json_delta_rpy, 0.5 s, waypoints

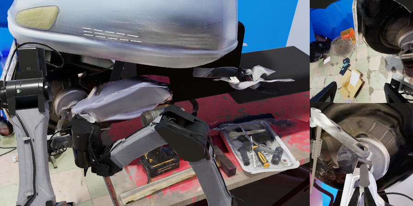R 282 213 247, 97 24 2, -9 28 96, 8. L 153 323 403, 68 50 -53, 27 -85 -46, 79. Camera -580 11 884, 83 -4 -56, -5 -100 0

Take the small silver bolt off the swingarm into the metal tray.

{"right": {"position": {"x": -28.2, "y": -9.8, "z": -2.2}, "rotation": {"roll": -3.2, "pitch": 0.1, "yaw": 3.3}, "grip": 0.00}, "left": {"position": {"x": 0.2, "y": -0.1, "z": -0.1}, "rotation": {"roll": 0.3, "pitch": -0.2, "yaw": 0.5}}}
